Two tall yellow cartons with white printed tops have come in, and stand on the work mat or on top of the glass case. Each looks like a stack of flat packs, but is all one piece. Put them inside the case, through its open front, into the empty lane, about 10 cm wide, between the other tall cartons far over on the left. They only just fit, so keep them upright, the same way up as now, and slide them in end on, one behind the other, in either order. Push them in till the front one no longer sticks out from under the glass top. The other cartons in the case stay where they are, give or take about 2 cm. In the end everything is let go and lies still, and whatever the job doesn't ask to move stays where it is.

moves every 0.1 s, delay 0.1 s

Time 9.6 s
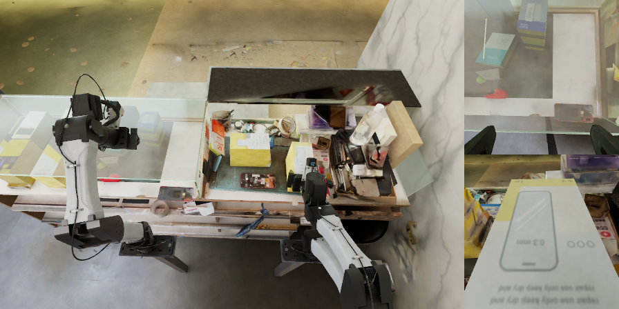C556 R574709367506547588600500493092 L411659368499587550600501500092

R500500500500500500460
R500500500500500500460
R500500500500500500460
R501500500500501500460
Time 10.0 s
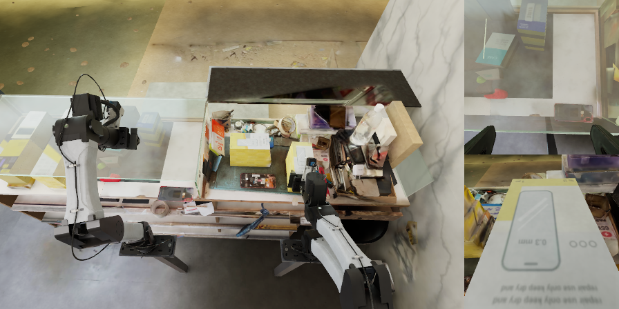C556 R574709367505547588600500494079 L411659368499587550600501500092

R501500500500501500460
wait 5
R500492500501500500490
R500484500502500499490
R499469501503500499490
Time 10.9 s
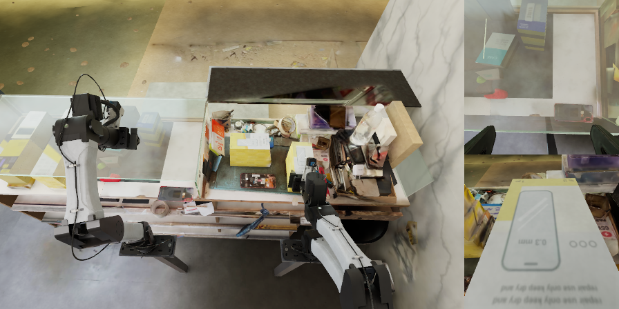C556 R574709367505548588600500494079 L411659368499587550600501500092

R497456503505500499490
R495440507507501500490
R492425510511501500490
R494429513514501501490
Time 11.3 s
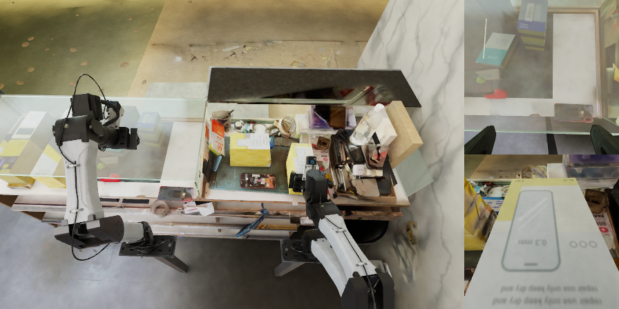C556 R573704364505555584600498495079 L411659368499587550600501500092

R495426514516502501490
R496431510513503501490
R496441508511502501490
R499451508512503502490
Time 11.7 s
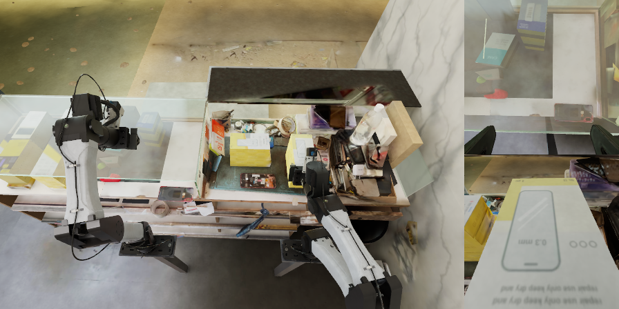C556 R570691367505550587600498496079 L411659368499587550600501500092

R501462506510503501490
R501468505509502501490
R501467505509502501490
R501466505510502502490
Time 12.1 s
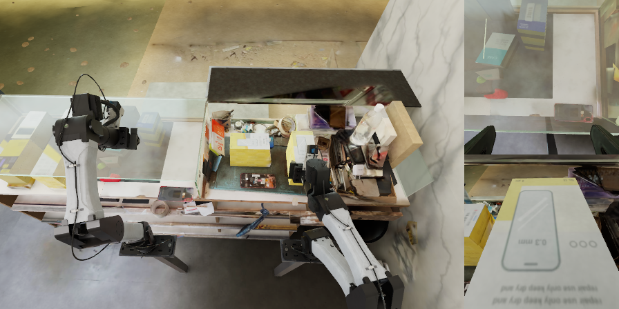C556 R570690367506550587600498495079 L411659368499587550600501500092

R501466505510502502490
R501466505510502502490
R501466505510502501490
R501466505510502501490
R500470504509502501490
R500473503508501501490
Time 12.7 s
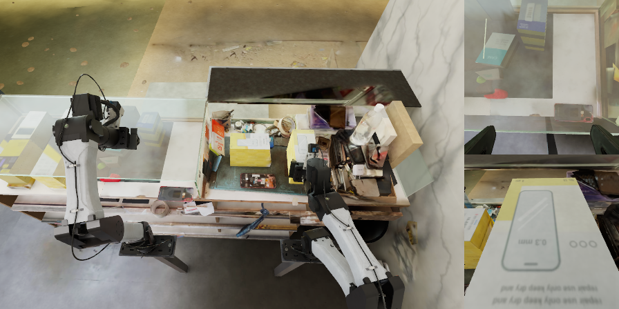C556 R571689367507548587600498494079 L411659368499587550600501500092

R500473503508501502490
R500473503508501502490
R500473503508501502490
R500473503508501501490
R500473503508501501490
R500473503508501501490
R500473503508501501490
R500473503508501501490
R500478503507500501490
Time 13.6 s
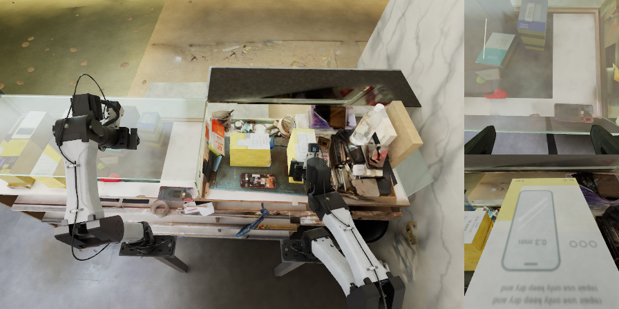C556 R571686368507547588600498493079 L411659368499587550600501500092

R500486501505500501490
R500493501
R500496501
R500496501
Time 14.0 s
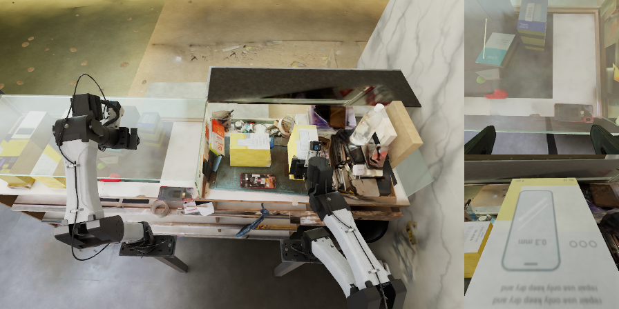C556 R571683368507543590600499493079 L411659368499587550600501500092

R496487501
R492477501
R486464502503499500490
R484460503502499500490
R475458503502498500490
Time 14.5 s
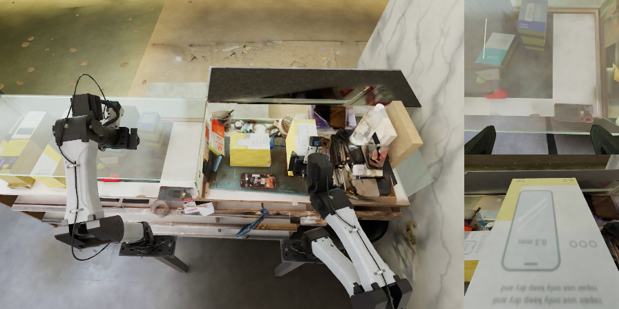C556 R566671368503540592600500496079 L411659368499587550600501500092

R466458504501498500490
R453467505501497500490
R447478506500498500490
R443494506498498499490
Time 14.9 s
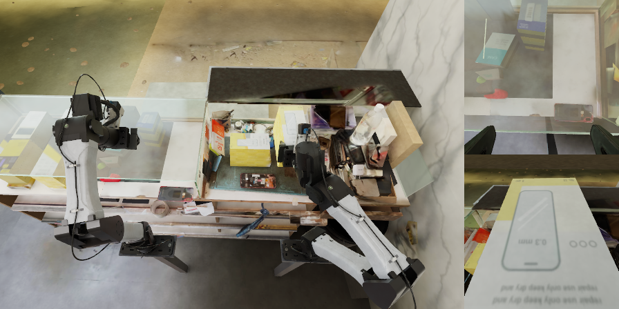C556 R548657369494537593600500507079 L411659368499587550600501500092

R442504506498499498490
R441508506498499498490
R440508507499499499490
R439505508500498500490
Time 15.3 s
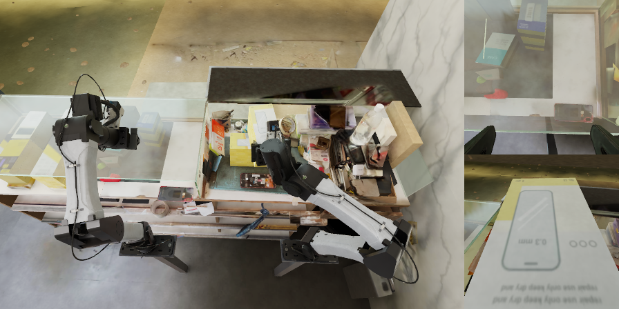C556 R525658369487541590599498515079 L411659368499587550600501500092

R438504507500498500490
R438504507500497499490
R437505507500496499490
R436506507499496499490
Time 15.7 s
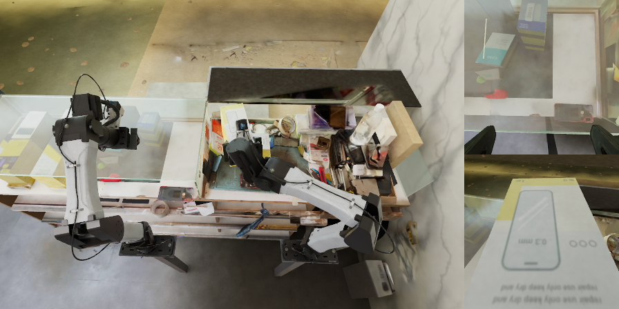C556 R504659370480541589598499522079 L411659368499587550600501500092

R435507506499496498490
R434509506499495498490
R436511505499495497490
R438512505499495497490
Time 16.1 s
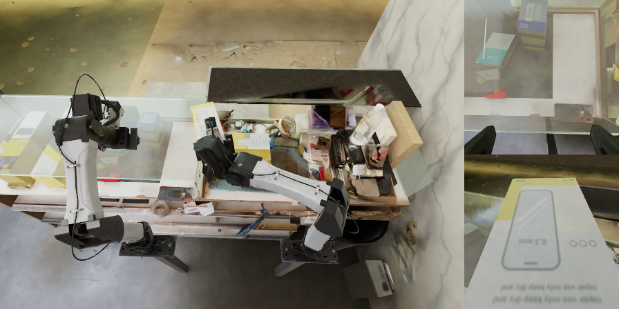C556 R478659372472541587595501531079 L411659368499587550600501500092

R439512504498494497490
R447516503498495496490
R453520503497495496490
R467526502497497496490
